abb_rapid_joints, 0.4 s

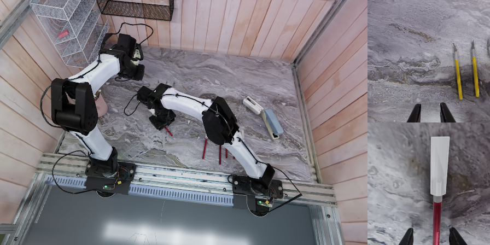R joints 63 141 123 -72 0 18, 220 117 22, -1 -1 -100, 70 -71 0, 34. L joints -7 95 74 -41 -1 0, 405 260 142, 48 -4 -88, -11 -99 -1, 21. Camera -192 -1 850, 47 3 -88, 11 -99 2
T_ROB_R: MoveAbsJ [62.9,141.3,123.1,-72.1,-0.1,17.8], vmax, fine, tool0;
T_ROB_R: g_MoveTo 34.0;
T_ROB_L: MoveAbsJ [-6.9,94.9,74.4,-41.2,-0.6,0.0], vmax, fine, tool0;
T_ROB_L: g_MoveTo 20.5;

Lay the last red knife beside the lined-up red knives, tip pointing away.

T_ROB_R: MoveAbsJ [62.8,142.0,120.7,-69.0,-0.1,17.9], vmax, fine, tool0;
T_ROB_R: g_MoveTo 35.1;
T_ROB_L: g_MoveTo 21.4;
